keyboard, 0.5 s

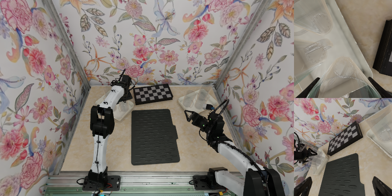R 270 718 465, -44 31 84, 72 68 13, 92. L -177 791 636, -18 92 36, 90 1 45, 73. Camera 901, 0 77 64, 100 0 0

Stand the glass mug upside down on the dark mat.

R> a65 r37 s19 k6 q12 j24 L> d8 r64 s19 i10 q4 l19 x40
